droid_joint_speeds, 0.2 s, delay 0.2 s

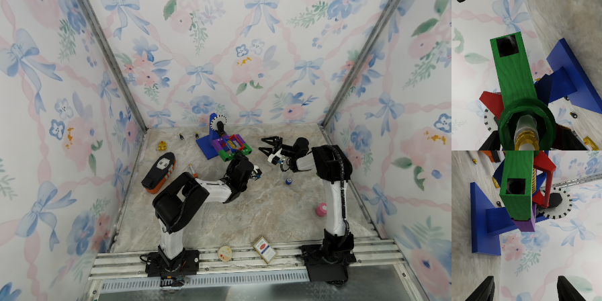R joints 5 138 71 75 -66 -70, 492 -110 123, 31 95 6, 18 -12 98, 55. L joints -49 106 52 33 -46 97, 396 36 153, 97 -2 -26, -23 38 -90, 53. Camera -123 113 859, 62 -3 -78, -5 -100 1

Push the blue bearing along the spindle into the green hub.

[-0.03, -0.24, 0.05, -0.98, 0.34, -0.15, 0.40, 0.03, -0.60, 0.10, -1.10, 0.34, -0.67, 0.43]
